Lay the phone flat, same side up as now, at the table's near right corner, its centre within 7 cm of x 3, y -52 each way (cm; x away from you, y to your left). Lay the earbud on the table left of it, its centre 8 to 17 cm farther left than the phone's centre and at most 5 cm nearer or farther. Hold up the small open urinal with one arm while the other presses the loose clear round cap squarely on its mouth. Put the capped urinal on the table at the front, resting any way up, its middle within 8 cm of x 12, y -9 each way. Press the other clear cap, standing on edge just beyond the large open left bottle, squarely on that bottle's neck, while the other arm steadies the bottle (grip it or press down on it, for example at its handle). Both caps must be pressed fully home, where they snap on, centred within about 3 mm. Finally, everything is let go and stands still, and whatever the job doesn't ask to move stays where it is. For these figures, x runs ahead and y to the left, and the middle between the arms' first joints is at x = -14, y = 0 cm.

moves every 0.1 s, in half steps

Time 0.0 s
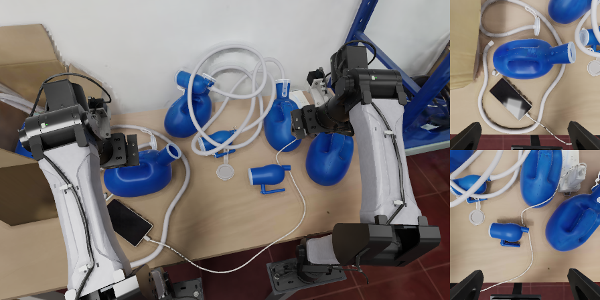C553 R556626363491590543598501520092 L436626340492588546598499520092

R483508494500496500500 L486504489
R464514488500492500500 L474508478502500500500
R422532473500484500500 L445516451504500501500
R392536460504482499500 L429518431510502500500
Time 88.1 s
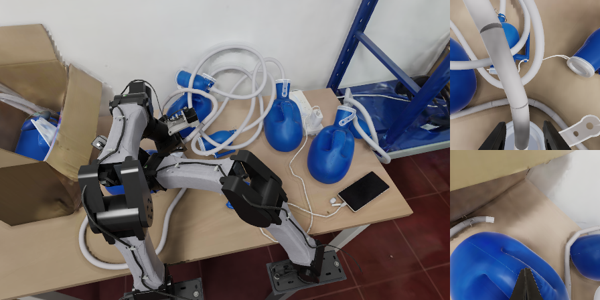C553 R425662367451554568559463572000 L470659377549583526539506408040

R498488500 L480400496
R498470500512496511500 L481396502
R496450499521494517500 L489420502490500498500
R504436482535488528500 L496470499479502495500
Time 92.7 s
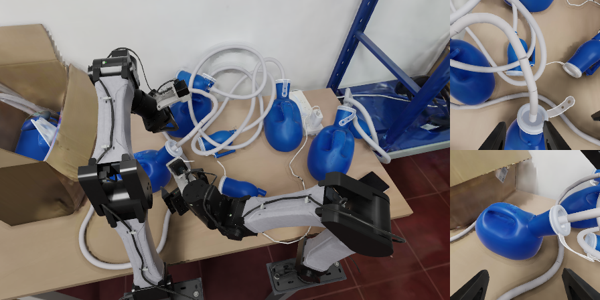C553 R465659344437533571574499567080 L466639380549583526539506408040

hold
R500504500
hold
hold
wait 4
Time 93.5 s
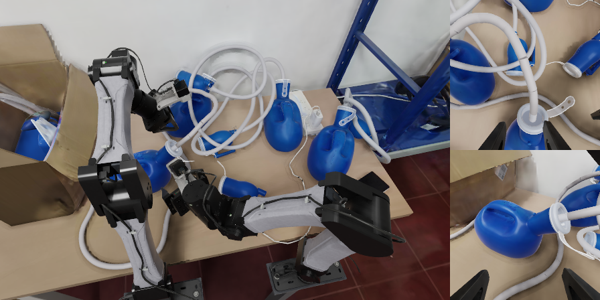C553 R466659344438534570574498567080 L466639380549583526539506408040

R498498502
R498496502
R498496502
R496496501
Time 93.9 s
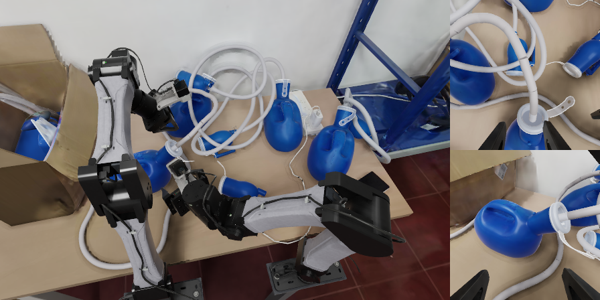C553 R466660344438534570574498567080 L466639380549583526539506408040

R498496502
R498496502
R498496502
R496494501
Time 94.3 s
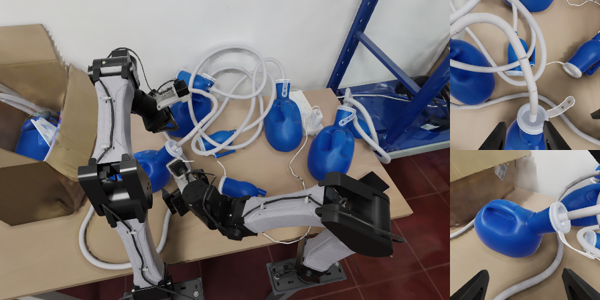C553 R466660344438534570574498567080 L466639380549583526539506408040

R498496502
R498496502
R498496502
R496496501
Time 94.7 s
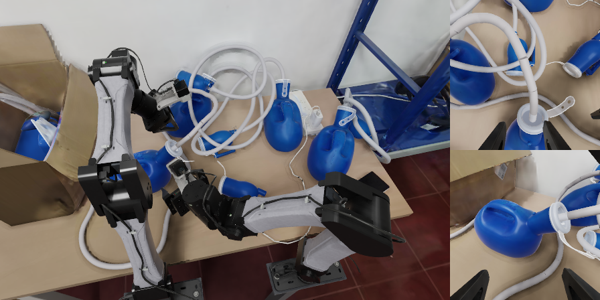C553 R466660344438534570574498567080 L466639380549583526539506408040

R498496502
R498496502
R498496502
R496496501
R496496501
R498494502
R498496502
R496496501
R496496501
R498496502
R498496502
R498496502
R496496501
R498496502
R498496502
R498496502
R496496501
done
